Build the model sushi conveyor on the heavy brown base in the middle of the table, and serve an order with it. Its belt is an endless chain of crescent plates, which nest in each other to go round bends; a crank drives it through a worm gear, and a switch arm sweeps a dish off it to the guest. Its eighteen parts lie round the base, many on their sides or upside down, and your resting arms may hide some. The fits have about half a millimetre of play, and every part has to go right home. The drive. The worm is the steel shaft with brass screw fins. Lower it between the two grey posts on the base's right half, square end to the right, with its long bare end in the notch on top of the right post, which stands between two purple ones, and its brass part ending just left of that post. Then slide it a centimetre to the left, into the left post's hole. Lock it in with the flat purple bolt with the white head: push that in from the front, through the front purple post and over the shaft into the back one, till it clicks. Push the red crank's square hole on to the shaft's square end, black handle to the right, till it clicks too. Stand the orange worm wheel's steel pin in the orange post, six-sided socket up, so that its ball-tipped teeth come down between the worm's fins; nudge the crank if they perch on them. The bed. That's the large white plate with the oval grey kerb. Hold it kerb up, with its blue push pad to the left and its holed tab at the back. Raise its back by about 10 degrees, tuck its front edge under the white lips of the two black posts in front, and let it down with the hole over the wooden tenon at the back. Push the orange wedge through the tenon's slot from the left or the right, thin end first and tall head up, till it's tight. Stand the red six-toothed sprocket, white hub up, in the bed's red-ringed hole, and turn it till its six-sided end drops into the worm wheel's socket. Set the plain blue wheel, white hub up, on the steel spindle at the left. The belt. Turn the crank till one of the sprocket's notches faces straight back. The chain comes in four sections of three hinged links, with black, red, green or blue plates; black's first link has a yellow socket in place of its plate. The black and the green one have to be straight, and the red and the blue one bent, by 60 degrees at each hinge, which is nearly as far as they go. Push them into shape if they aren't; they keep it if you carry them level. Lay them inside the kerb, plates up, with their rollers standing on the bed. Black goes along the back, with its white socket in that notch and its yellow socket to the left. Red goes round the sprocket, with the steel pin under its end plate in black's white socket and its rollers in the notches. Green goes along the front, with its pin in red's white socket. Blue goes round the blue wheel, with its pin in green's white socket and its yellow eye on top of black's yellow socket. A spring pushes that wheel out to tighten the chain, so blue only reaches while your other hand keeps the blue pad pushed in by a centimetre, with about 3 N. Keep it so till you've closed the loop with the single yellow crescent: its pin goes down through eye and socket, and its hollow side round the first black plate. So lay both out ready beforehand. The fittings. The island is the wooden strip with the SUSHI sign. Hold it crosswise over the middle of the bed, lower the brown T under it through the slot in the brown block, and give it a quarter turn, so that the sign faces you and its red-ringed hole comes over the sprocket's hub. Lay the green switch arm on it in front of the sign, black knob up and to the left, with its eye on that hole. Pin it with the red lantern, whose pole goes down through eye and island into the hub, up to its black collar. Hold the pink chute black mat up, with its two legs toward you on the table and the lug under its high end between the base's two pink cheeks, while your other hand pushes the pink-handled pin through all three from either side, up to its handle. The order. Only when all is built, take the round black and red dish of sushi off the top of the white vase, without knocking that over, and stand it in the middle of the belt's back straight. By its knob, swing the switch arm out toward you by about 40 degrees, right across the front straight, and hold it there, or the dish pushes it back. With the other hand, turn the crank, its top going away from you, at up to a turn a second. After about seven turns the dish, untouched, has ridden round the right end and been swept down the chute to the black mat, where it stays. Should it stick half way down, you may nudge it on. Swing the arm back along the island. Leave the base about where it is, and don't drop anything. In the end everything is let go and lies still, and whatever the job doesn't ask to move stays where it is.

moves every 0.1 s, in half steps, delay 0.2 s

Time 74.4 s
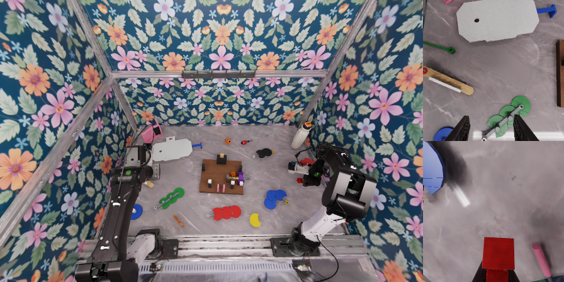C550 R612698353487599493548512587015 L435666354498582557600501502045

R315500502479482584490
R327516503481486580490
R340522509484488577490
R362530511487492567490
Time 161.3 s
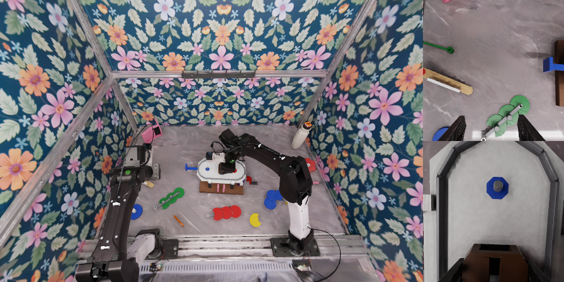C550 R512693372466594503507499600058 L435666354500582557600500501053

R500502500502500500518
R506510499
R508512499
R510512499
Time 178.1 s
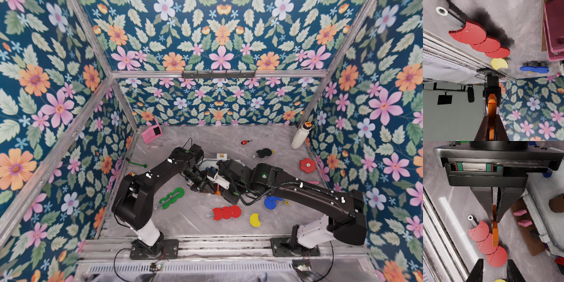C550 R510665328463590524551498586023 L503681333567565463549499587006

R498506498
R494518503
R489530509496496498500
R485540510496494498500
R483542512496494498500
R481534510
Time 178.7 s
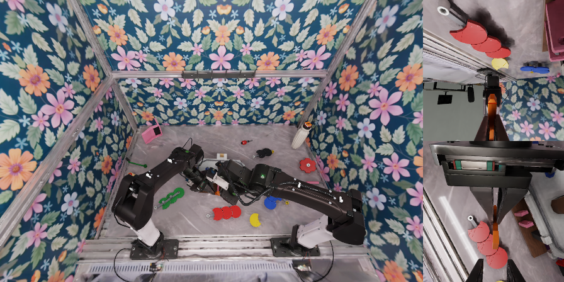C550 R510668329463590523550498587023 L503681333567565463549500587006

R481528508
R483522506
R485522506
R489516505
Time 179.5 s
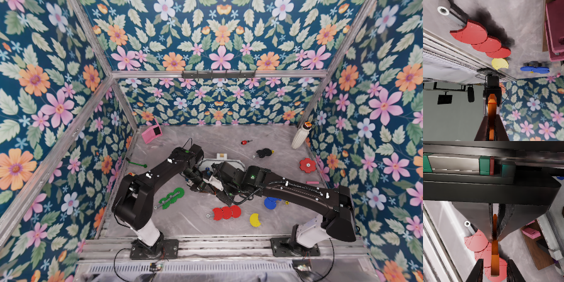C550 R506674331463590522549499587023 L503681333567565463549500587006

R498506500
R498506498
R500506498
R500506500
R500506500
R500506498
R500506498
R500506498
R500506498
R500506500
R500506500
R500504500
R500504500
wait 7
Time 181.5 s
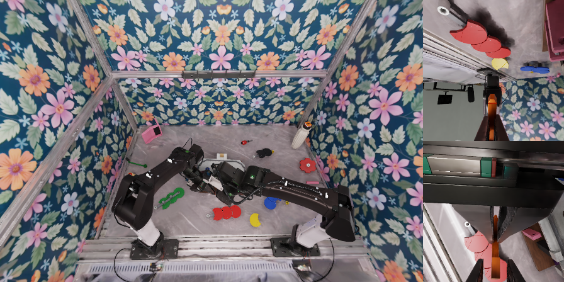C550 R506675331463590521548499588023 L503681333567565463549500587006

hold
R500500500500500500477
R500500500500500500477
R500500500500500500493
R500500500500500500495
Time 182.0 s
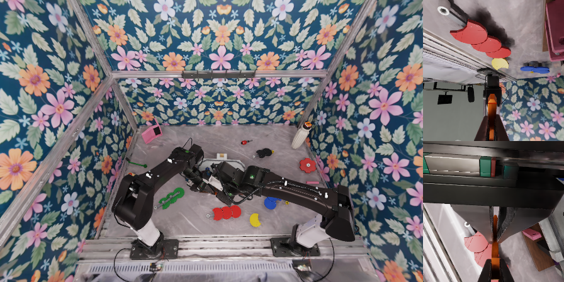C550 R506675331463590521548499588006 L503681333566565463549500587006

R500500500500500500495
R500500500500500500495
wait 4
L500500500500500500515
L500500500500500500515
L500500500500500500512
hold
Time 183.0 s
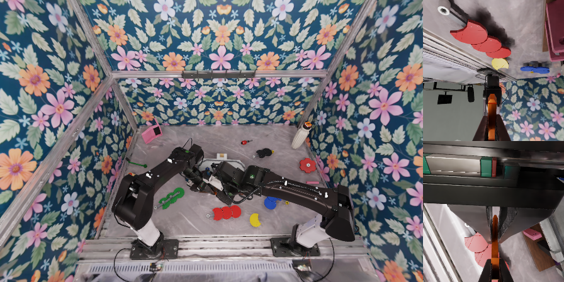C550 R506675331463590521548500588006 L503681333566565463549500587019

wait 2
L489490505
L479480512
L468470517
L460468518
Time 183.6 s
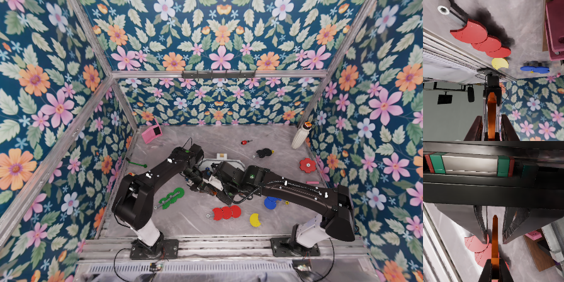C550 R506675331463590521548500588006 L503679333566565463549499587020

L461474510
L466482502
L474492495496502504500
L483498494
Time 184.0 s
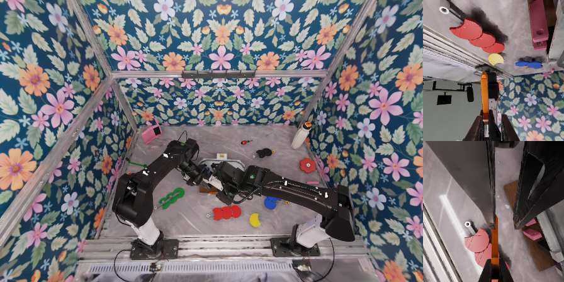C550 R506675331463590521548500588006 L498674337567565464549498587020

L487502495
L488502497
L490502499
L490502501
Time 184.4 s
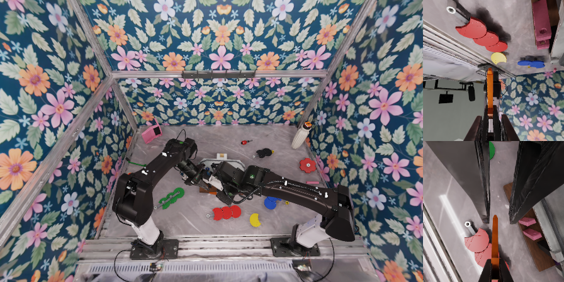C550 R506675331463590521548500588006 L497674336567564463550499587020

L490502501
L490502501
L490502501
L490502501
L492502501
L494504499
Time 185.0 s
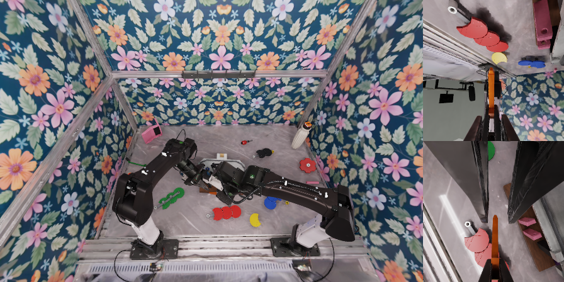C550 R506675331463590521548500588006 L497674336567564462549500587020

L496504500
L498504500
L498504500
L498504500
L498504500
L498504500
L498504500
hold
R507490513502496504495 L489494505
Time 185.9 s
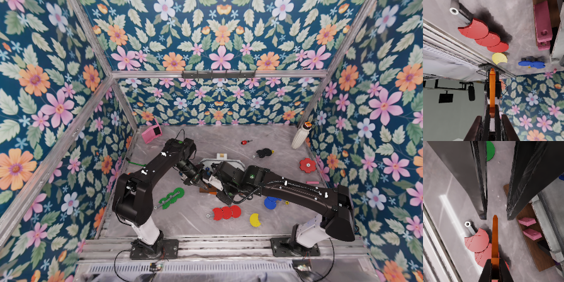C550 R506675331463590521548500588006 L496674336567564462549500587020

R513480528503494508495 L481484510
R525468551506490515495 L472482513512504499500
R531452564508484521495 L466482512524510501500
R540444579511476529495 L454484513544518503500
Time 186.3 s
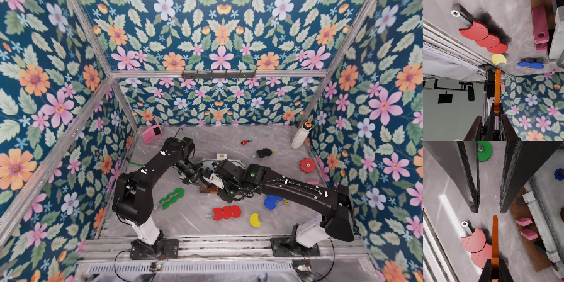C550 R509675335462590521548500588006 L494672339567565464548499587020

R541438587514468536495 L444478518562524505500
R540450595518462540495 L427472528584532509500
R536462594520458542495 L412470535597538515500
R534480594519454544495 L399478543604542525500
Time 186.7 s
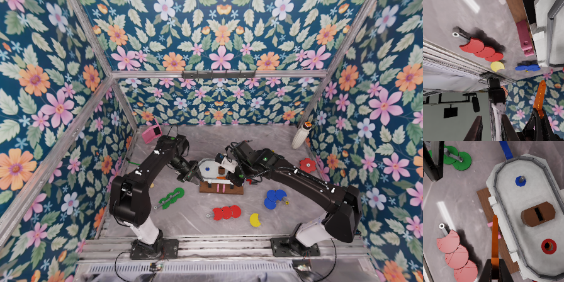C550 R519670353451584522545503590006 L486671341562574474556481581020

R530498598519452544495 L392486551607546534500
R526522595518452542495 L384494550605548548500
R522528595519454544495 L380496553603550555500
R517520588524456543495 L374494553598548565500
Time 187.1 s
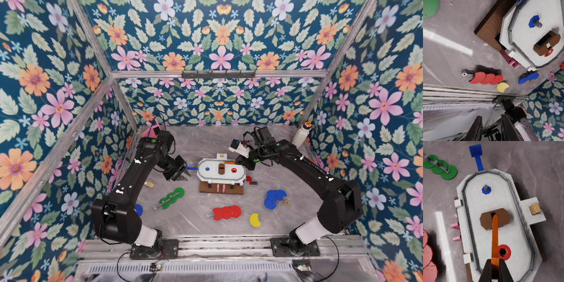C550 R530674371435574518532505594006 L470667346550587503572456554020

R513510584525460543495 L372490552593546572500
R507506569526464539495 L382488548581540573500
R504510557522470535495 L391484544571534572500
R496512540517476528495 L407484542559528565500
